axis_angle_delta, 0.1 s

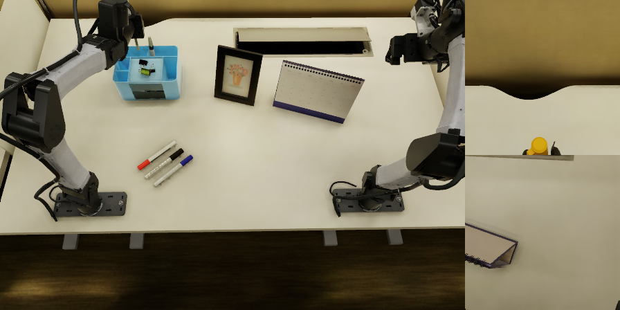R 277 -444 299, 46 -1 -89, 2 -100 2, 92. L 495 286 228, 91 2 -41, 2 -100 -1, 11. Camera -303 12 972, 42 -2 -91, -2 -100 1

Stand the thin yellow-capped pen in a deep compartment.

right position: 0.0 0.0 0.0; rotation: -0.20 -0.60 0.78 0.1
left position: -0.7 0.7 -2.9; rotation: -0.62 -0.47 0.64 1.6; gripper: 0.7
